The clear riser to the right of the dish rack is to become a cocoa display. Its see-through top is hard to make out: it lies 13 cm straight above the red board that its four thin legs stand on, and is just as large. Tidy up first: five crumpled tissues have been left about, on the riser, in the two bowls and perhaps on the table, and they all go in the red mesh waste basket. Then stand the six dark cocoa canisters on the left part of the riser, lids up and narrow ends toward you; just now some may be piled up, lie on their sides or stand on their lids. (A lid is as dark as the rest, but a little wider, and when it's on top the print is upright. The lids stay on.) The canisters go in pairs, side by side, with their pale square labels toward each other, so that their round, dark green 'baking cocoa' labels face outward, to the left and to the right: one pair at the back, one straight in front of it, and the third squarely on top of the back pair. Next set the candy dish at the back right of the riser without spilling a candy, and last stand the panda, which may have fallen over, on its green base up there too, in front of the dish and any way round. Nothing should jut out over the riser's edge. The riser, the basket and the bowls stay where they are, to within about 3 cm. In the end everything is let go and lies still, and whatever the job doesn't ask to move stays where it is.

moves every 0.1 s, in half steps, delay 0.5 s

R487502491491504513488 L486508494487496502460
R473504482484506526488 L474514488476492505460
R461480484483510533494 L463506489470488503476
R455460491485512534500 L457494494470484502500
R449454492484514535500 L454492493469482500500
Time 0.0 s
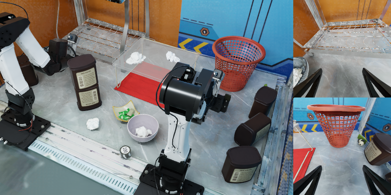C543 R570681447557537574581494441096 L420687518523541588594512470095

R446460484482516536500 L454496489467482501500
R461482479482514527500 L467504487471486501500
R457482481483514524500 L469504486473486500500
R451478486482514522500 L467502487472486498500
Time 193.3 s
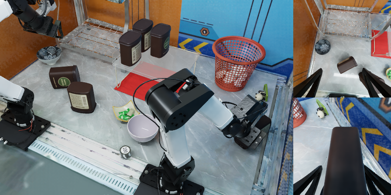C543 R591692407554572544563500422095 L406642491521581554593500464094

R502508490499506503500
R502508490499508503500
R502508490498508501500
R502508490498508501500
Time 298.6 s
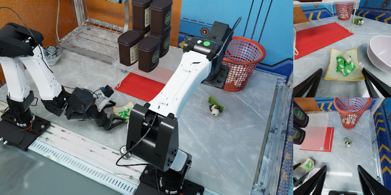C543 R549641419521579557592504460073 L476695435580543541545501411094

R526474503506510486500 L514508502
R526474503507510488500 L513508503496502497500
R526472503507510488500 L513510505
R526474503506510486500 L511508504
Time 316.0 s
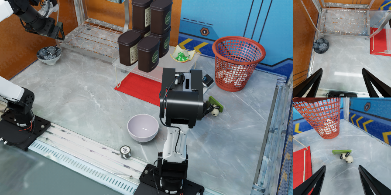C543 R558685439572548549554505416077 L408643489520582553592501462093

R505524482491500500500 L509492513505504496500
R502522486491500500500 L513492514505506496500
R502520486491500500500 L515490513506508495500
R502518486491500500500 L515490513506508495500
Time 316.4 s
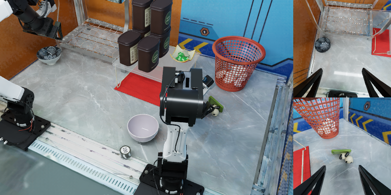C543 R559686439573549548553504415077 L405643490518583553594501466093

R502518486493500499500 L515490513507506496500
R502518486493500499500 L515490513507506496500
R502518486493500499500 L515490513507506496500
R501518484491500500500 L516490514507506496500
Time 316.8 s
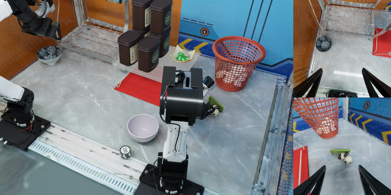C543 R559686439573549548553504415077 L404643490518583552594501467093

R501518484491500500500 L516490514507506496500
R502516486493500499500 L516490514507506496500
R502516486493500499500 L516490514507506496500
R502516486493500499500 L516490514507506496500
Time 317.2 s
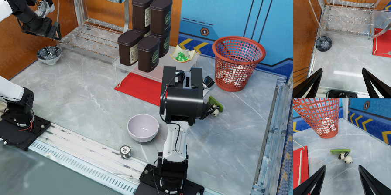C543 R559686439573549548553504415077 L404644490518583552594501467093

R503514487493500499500 L513490514507506496500
R502512490494500501500 L512492512505504497500
R502510490 L509494509
R501508493 L508496507
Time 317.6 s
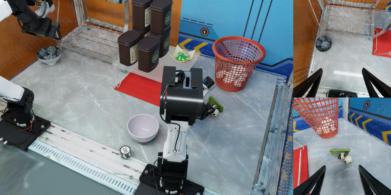C543 R559687439573549548553504415077 L404644490518583552594501467093

R501508493 L507496505
R501508493 L507496505
R501508493 L507496505
R499508494 L507496505
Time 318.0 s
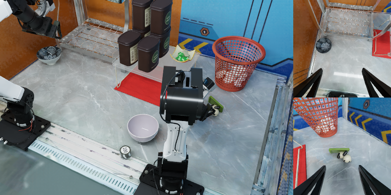C543 R559688438573550547553502415077 L404643491519582554594501466093

R499508494 L507496505
R499508494 L507496505
R499508494 L506496504
R499508494 L504494503
R499508494 L503494501
R499508494 L501496502
R499508494 L501496502
R500506496 L501494502
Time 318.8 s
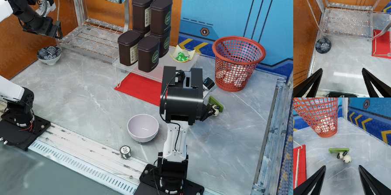C543 R559688438573550547553503415077 L405643491519582554594501465093

L501496502
L501496502
L501496502
R515506513504500498500 L501496502
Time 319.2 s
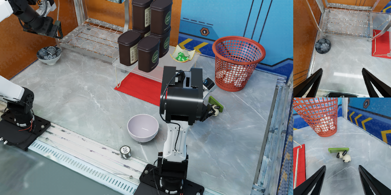C543 R559688437573550547553502415077 L405643491520582554594501465093

R529514528507500496500 L500496500
R540524536508500498500 L500496500
R538518541510498497500 L500496500
R528500544514496497500 L500496500
R523490547518496496500 L500496500
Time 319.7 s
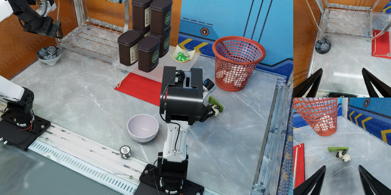C543 R559689437573551546553501415077 L405643491520582554594500465093

R522488545518496496500 L500496500
R522492540513498496500 L500496500
R521490534512498497500 L500496500
R513482531512498497500 L500496500
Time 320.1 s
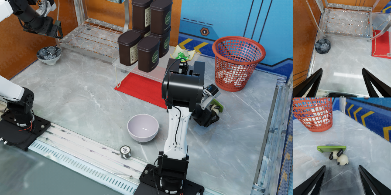C543 R565698438573554542552497414077 L405643491520582554594500465093

R511484528512498497500 L500496500
R512488525510500497500 L500496500
R513494522508500498500
R515494522508502498500
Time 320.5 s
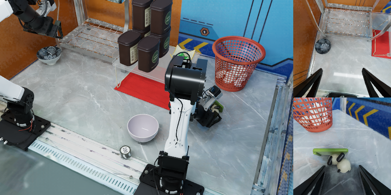C543 R568700440573553543552498415077 L405643491520582554594500465093

R512494521506500499500
R509494518
R504494513
R503494514
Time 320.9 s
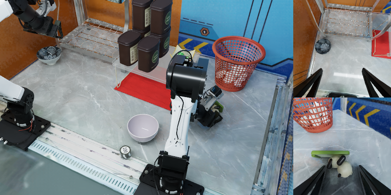C543 R569701441573552544552498415077 L405643492520582554594500465093

R502494513
R502494513
R502494513
R502494513
